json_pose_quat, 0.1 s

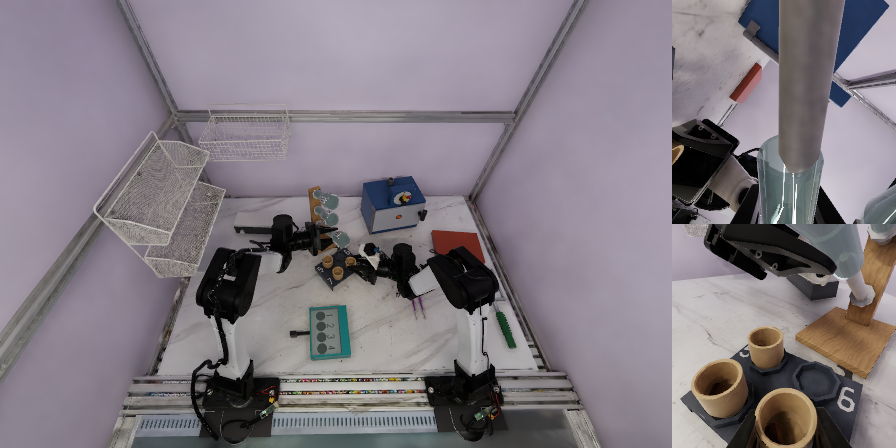R 375 -14 54, 34 91 -22, 94 -34 1, 36. L 432 49 147, 33 -93 -14, 59 9 80, 28. Camera -120 54 882, 63 -1 -78, -1 -100 1
{"right": {"position": [0.375, -0.014, 0.054], "rotation": [0.355, -0.640, -0.449, -0.513], "gripper": 0.036}, "left": {"position": [0.432, 0.049, 0.147], "rotation": [0.648, 0.669, 0.352, -0.092], "gripper": 0.028}}

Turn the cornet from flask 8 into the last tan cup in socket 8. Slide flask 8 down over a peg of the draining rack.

{"right": {"position": [0.372, -0.015, 0.054], "rotation": [0.357, -0.638, -0.449, -0.513], "gripper": 0.024}, "left": {"position": [0.439, 0.053, 0.144], "rotation": [0.649, 0.668, 0.353, -0.086], "gripper": 0.015}}
